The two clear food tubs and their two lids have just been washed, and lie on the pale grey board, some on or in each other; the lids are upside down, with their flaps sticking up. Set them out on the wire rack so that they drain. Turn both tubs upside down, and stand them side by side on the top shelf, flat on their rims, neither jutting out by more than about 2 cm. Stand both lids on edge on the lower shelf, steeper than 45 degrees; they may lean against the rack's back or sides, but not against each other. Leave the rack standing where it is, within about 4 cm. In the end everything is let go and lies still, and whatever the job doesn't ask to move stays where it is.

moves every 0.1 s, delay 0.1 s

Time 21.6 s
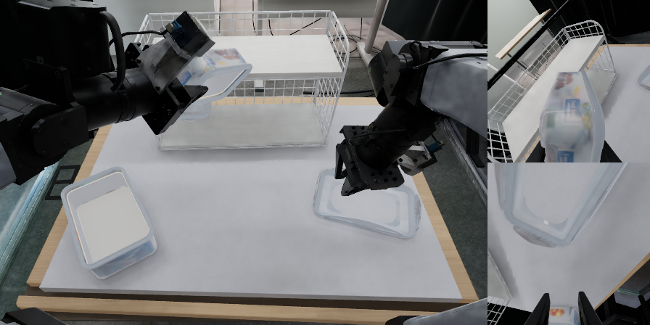C548 R544610331480597512511515402030 L485571357553531579556557440042

R533528489485537484500 L470469545543478536490
R527525488487529487500 L467481551536473538490
R519517489490519490500 L467497559525470539490
R514512490492512493500 L466505561518469539490
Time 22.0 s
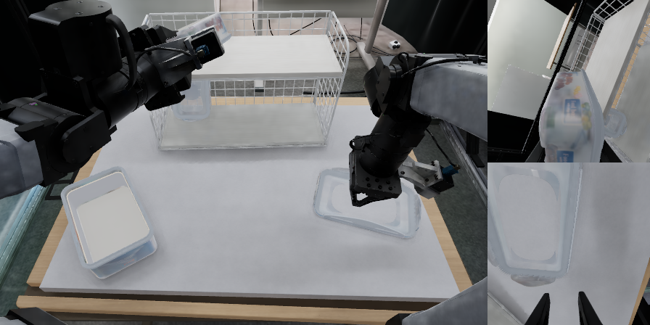C548 R550616331494600506479505402030 L478566370533515593534590474042

R511509491493507494500 L471503559513472532490
R509508490493505495500 L476495555511476525490
R509508490493504496500 L482488545511482515490
R508508490493503496500 L487489537509487508490
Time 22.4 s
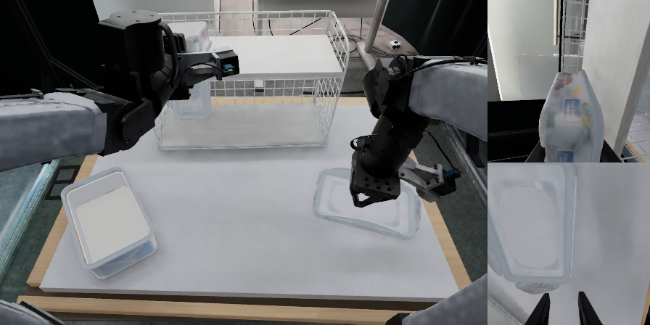C548 R551617331496600506473505404030 L473576388508517598504598482042

R507507490494502496500 L487494529507490504490
R505504491495501497500 L486498525506492501490
R502502493496501499500 L488496517506493500490
R501500496 L490492511506494499490
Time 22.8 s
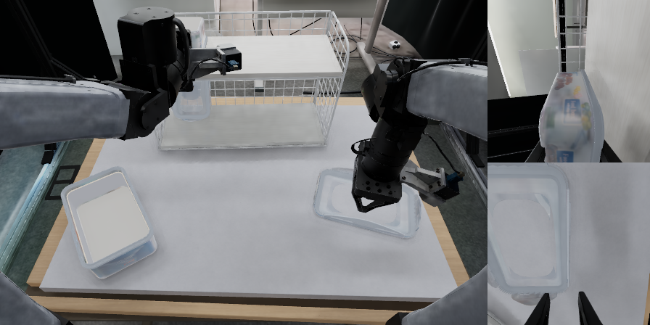C548 R553618329500600501471501404030 L471578395502516599498599484042

L492487508506495498490
L492486507506495498490
R499499502 L492487507506495498490
R499499502 L492487507506495498490
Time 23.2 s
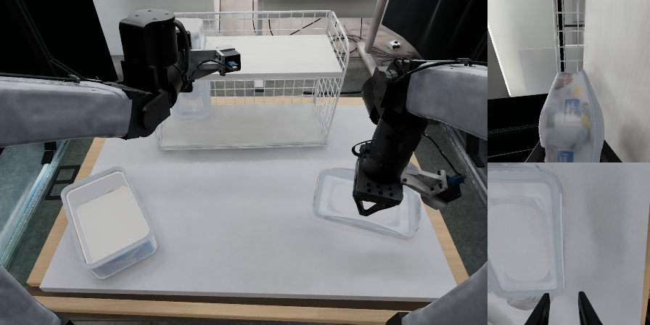C548 R553619328500600499471499404030 L471578396501516599498599484042

R499499502 L493490506505496498490
R499499502 L495494504503497499490
R499499502 L497498502
R499499502
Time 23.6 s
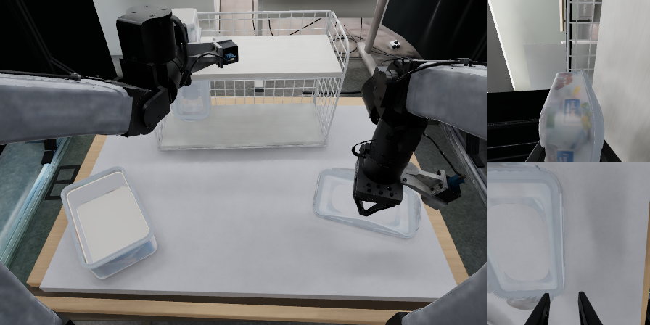C548 R553619328500600499471499404030 L469575398498511599500599489042

R499499502
R499499502
R499499502
R499499502
R499499502
R499499502
R499499502
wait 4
R500512507503499500500 L501504499
R500524513506499501500 L501507499501501499490
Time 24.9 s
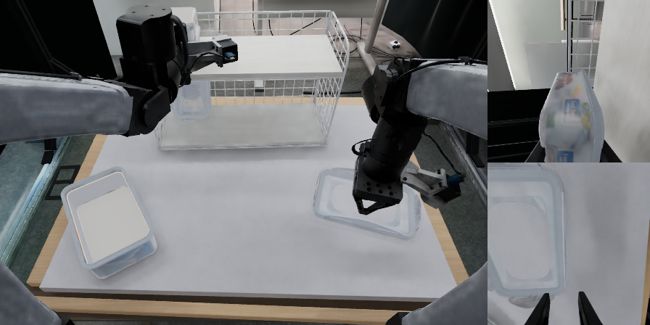C548 R553618329500600500471500404030 L469575398497511599500599489042

R500533509505499501500 L501514499500501500490
R500537503502500500500 L501520498499501500490
R501533497499500500500 L500532496486501501514
R501530494497500500500 L500541494473501502509
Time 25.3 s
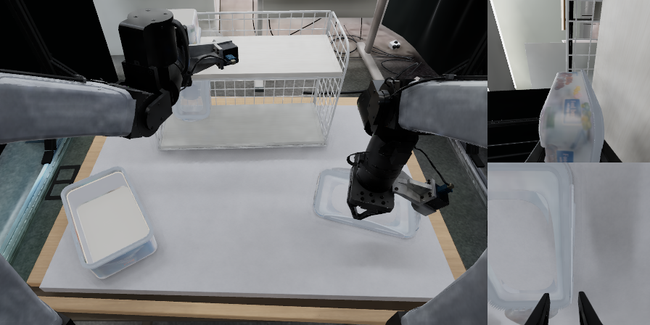C548 R552627330499600503471502404030 L469577398497511599500599489043

R501521493 L499531495470501502517
R501513494 L499519496471501500507
R501507496 L498515495472500500514
R501505495 L498517494472500500510
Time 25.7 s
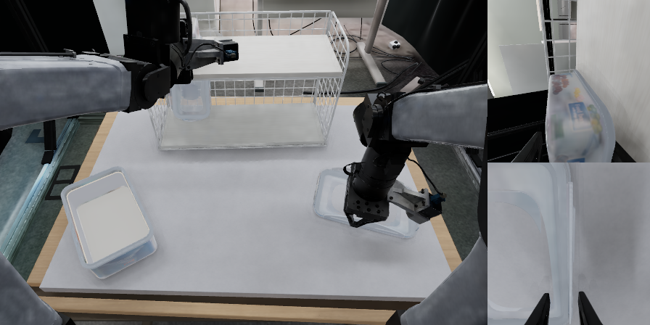C548 R552632330499600502471501404030 L469579400497530595499595470061

R501505494 L499517493474500499512
R501505494 L499516492477500499508
R501503496499500500470 L499518484479500499500
R500502497499499500470 L499518477481500500500
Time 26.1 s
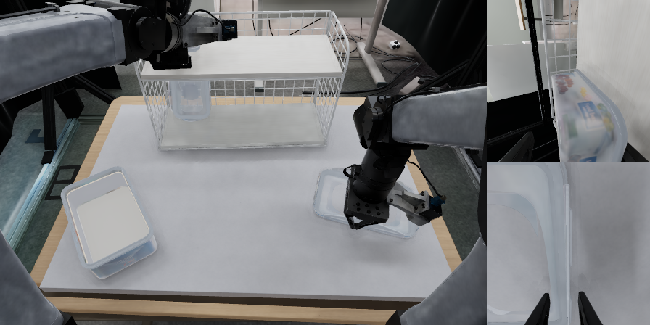C548 R553633329499600501471501404020 L469576401497546589501589454075

R500501499500499500490 L499519469482499500500
L499515464483499500500
L499507453484495494500
L498497444485492488500
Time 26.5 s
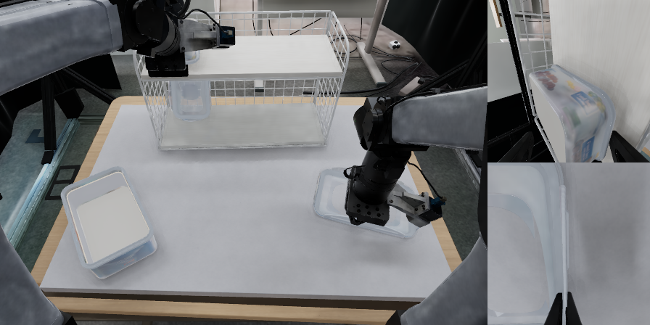C548 R553633329499600501471500404005 L467582395495559580502581441076

R500492495498499500496 L492501433483483479492
R500484491496500500496 L483514428480476474492
R500477495498500500496 L474533426475469471488
R500470500500500500496 L470548425471465470493
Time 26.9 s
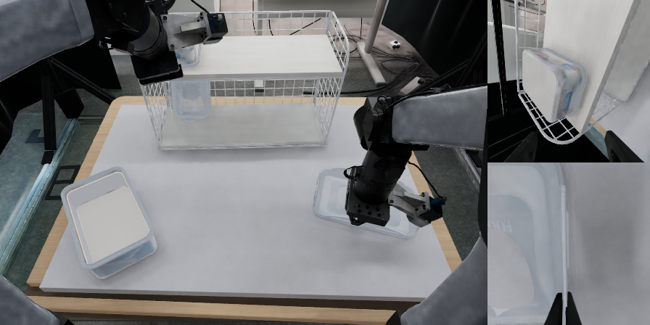C548 R553633328499600499471499404005 L465579379497568573526571435067

R500474504 L465552428470460470489
R500479506504500500496 L463550430471456471492
R500486503 L464545432473454472488
R500488503 L464542433475452473492
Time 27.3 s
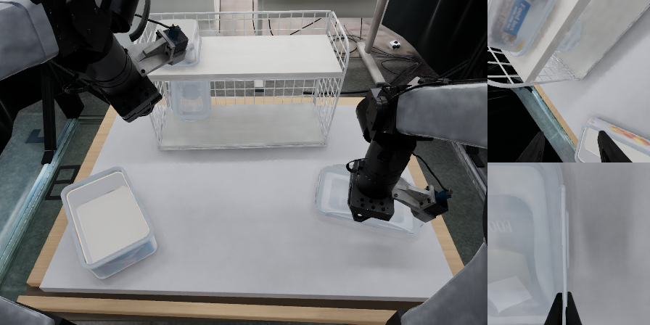C548 R553629328499600498472498404005 L454591362494584553568542440052

R500488504 L466540434476450476489
R500488504503501500496 L468538435476449478492
R500489505503501500496 L470536437477448480493
R500493505 L470536438478448482500
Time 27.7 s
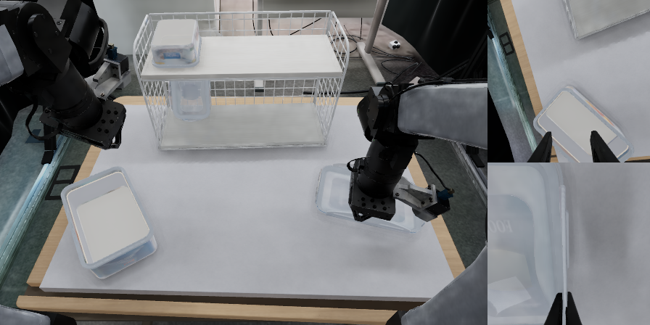C548 R553627328499600499472499404005 L442601347494594533596514477039

R500497502 L472534438479448485500
L473532440479449487500
L477528445481456491500
L479526449482463493500
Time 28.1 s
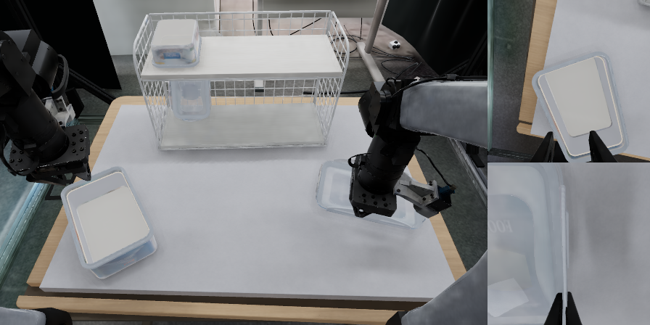C548 R553626328499600500472500404005 L430611335495599515596500529037

L491519460486477495500
L500512470489488496500
L507507477491495497500
L507506478491498497500
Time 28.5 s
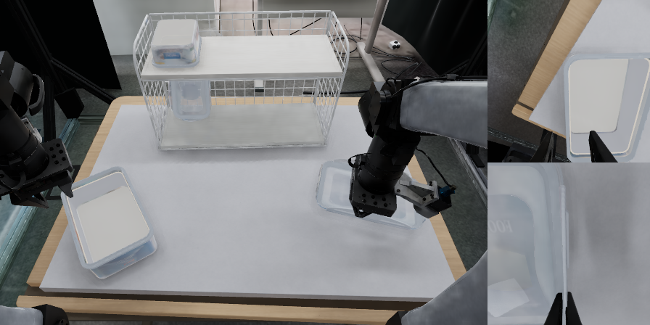C548 R553626328499600500472500404005 L424615329496600509586499551037

L507506478491499497500
L507506478491499497500
L507506481492500498500
L505504486495500499500
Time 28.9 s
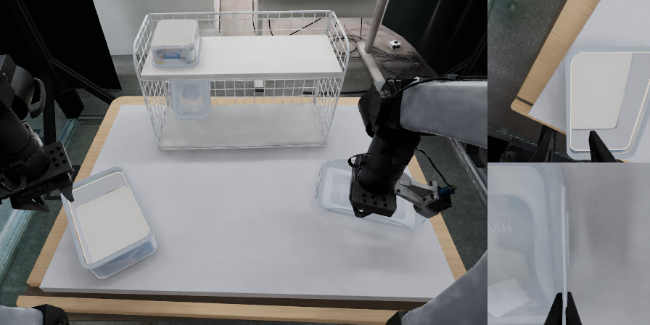C548 R553626328499600500472500404005 L425615326498600505585500553037

L502501492
L501500497
hold
hold
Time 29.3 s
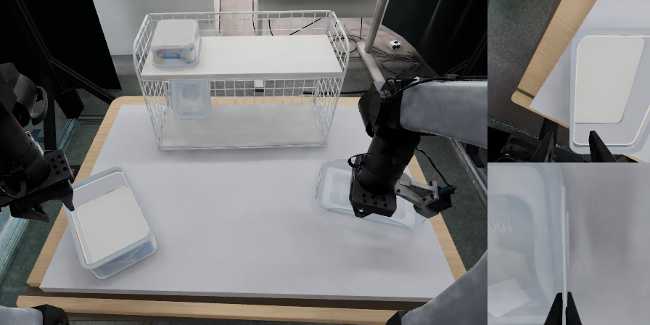C548 R553626328499600500472500404005 L426616323499600501585501553037

hold
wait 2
R488500510507482500496 L499512507503501500500
R475500519513464500496 L498525514507502501500
R465499525518453499496 L498532513506502501500
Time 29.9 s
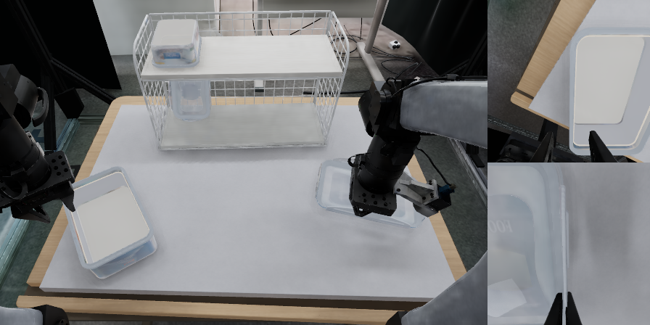C548 R552625330499600503477502403005 L426618323498600501585501553037

R458501524519449498496 L497531512505501501500
R458501528521454497496 L498528509502501500500
R457500532524458496496 L499528502499501499500
R459497539526466497496 L500520501
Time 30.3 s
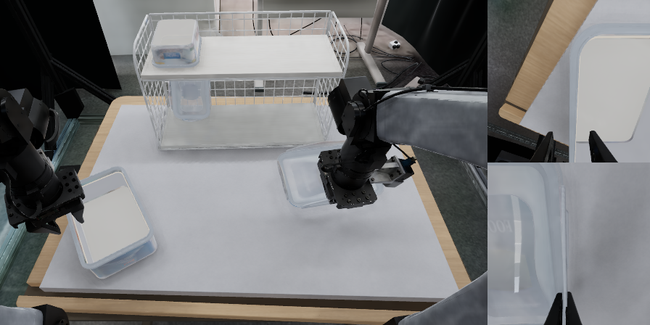C548 R541625336494598519523520405005 L426628323498600503585500553037

R460495544528473498496 L499511503
R464492549528482500496 L498504506
R467493551528489501496 L498503505
R471495552526497503496 L499503503
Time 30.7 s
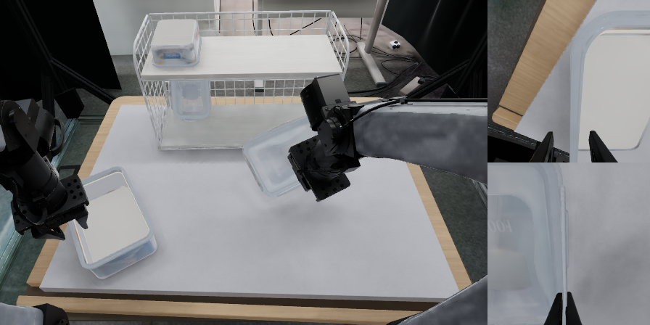C548 R530624347486591540545542421005 L426631323499600502585500553037

R474497553525502504496 L499503503
R477495555524510508496 L499503502500501500463
R479492557524515511496 L499501502500501500463
R482490558524521514496 L500500501500501500486
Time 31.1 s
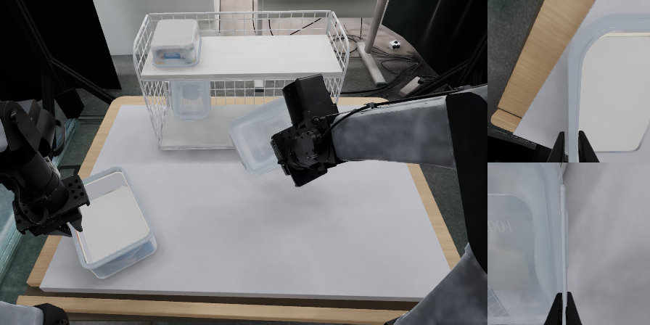C548 R522625360483581557542558430005 L426631323499600502585500552012

R484486560525524516496 L500500501500501500493
R486482561526526517496 L500500501500501500493
R488479561527526517496 L499500501500501500493
R490482556525521514496 L500487501
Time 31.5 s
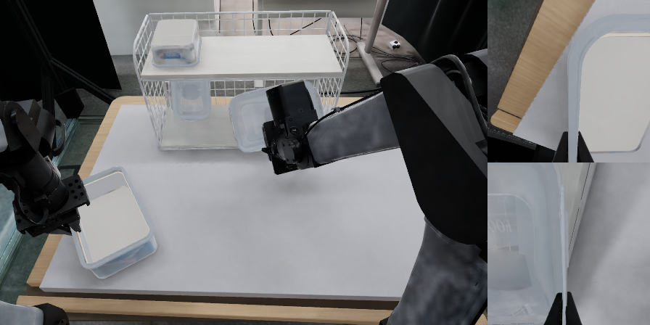C548 R518627374488569572519573434005 L426631324499600502585500552008

R490486552524516511496 L500473500
R492493547520510507496 L500474500
R493498544518506504496 L500480499
R495501540515504502496 L500489496
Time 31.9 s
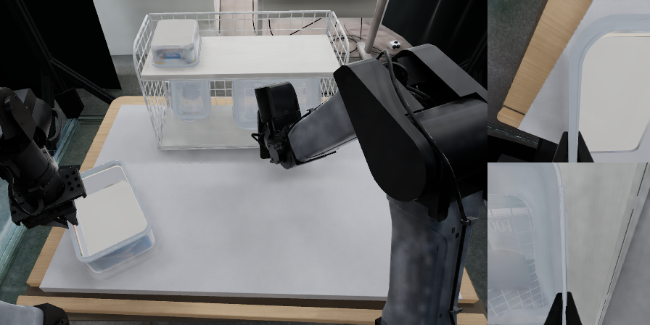C548 R515629387494556583504583444005 L426627325499600502586500551008

R497502537514503501496 L500491496
R498503532512502500496 L500491498
R502504528510502500496 L500491500
R503501520508502499496 L500492501
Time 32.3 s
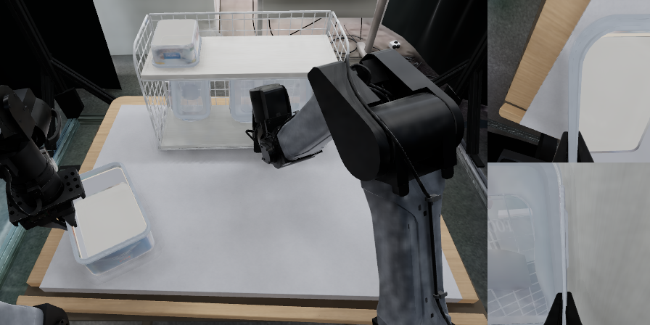C548 R512632397494550587501587450005 L426627323500600500586500550008

R502497513507501499496 L499495502
R500495509506501499496 L499498501
R500495507506501499496
R500496507506501499496
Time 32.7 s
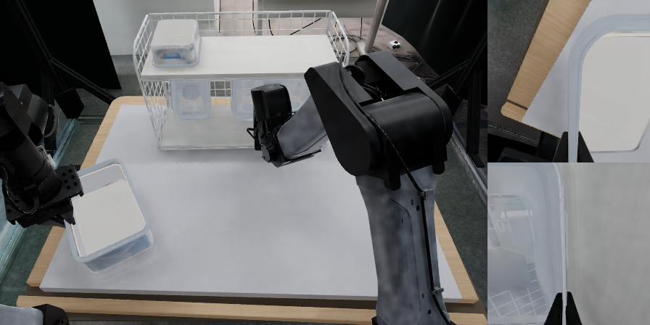C548 R513633399495548588500588452005 L426625324499600502586500550008

R501497506505501498496
R500498505505500499496
R500498504503500499496
R499497503
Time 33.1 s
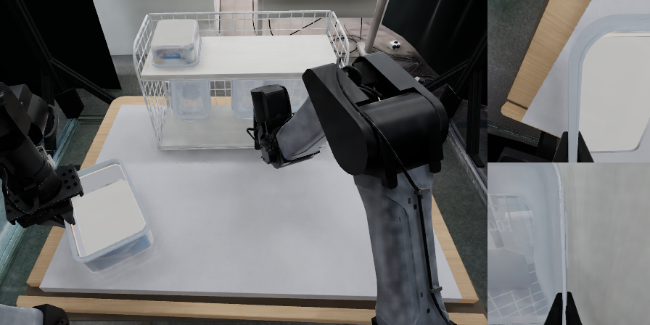C548 R513633400496546589501589454005 L426625323499600502586500551008

R500497502
hold
hold
hold
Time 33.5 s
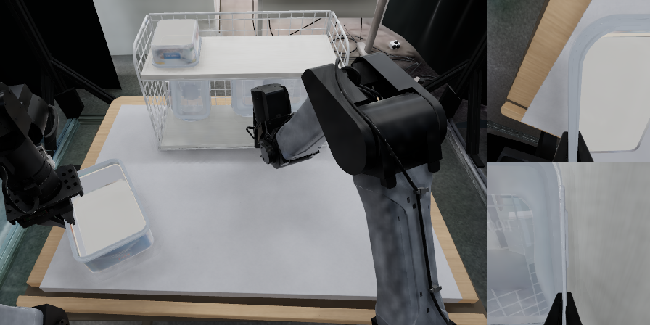C548 R513632401496544590501590456005 L426625323499600502586500551008

hold
hold
hold
hold
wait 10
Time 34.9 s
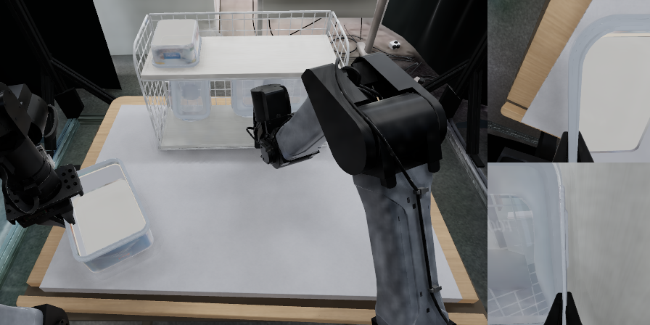C548 R513632401496544590502590456005 L426625324499600502586500551008

hold
R499503502
R498506503501500501496
R499511504
R499514503
R499507503500500501514
R500503501499500500513
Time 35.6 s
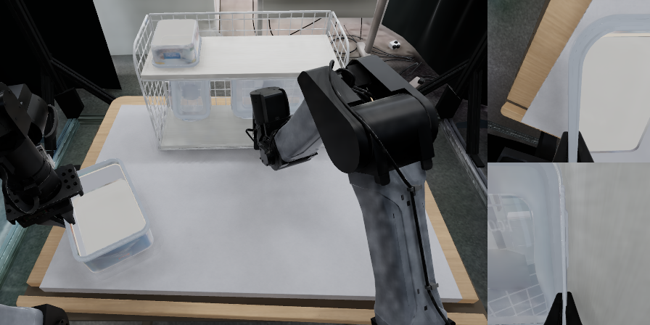C548 R513635402496544590501590456006 L426625324499600502586500551008

R500500500499500500523
R501501498498499500513
R502500488498500500507
R503502477498500500500
